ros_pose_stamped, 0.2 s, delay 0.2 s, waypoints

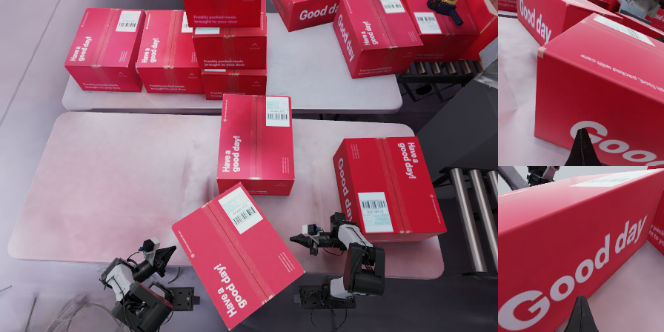R 201 -177 115, 7 97 -23, 98 -11 -15, 0. L 168 272 132, 65 -70 -30, -63 -72 30, 0. Camera -17 0 1248, 42 -1 -91, -1 -100 1
right_pose: {position: {x: 0.2012, y: -0.1771, z: 0.1154}, orientation: {x: -0.617, y: -0.486, z: -0.419, w: 0.455}}
right_gripper: {position: 0.0000}
left_pose: {position: {x: 0.1678, y: 0.2715, z: 0.1320}, orientation: {x: 0.782, y: -0.198, z: 0.497, w: 0.320}}
left_gripper: {position: 0.0000}

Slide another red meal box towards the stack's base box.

right_pose: {position: {x: 0.1982, y: -0.1760, z: 0.1213}, orientation: {x: -0.622, y: -0.466, z: -0.415, w: 0.473}}
left_pose: {position: {x: 0.1672, y: 0.2714, z: 0.1326}, orientation: {x: 0.781, y: -0.199, z: 0.497, w: 0.323}}
